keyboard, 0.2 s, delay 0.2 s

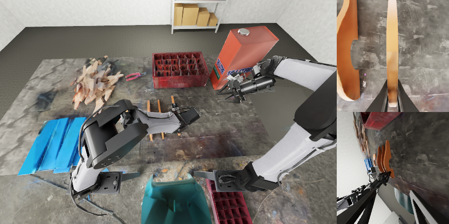R 288 456 334, -71 70 7, 70 71 -8, 69. L 65 617 245, 7 91 42, 98 -13 13, 14. Camera 683, 2 89 46, 100 -2 0

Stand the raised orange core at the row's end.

L> f3 s1 x14
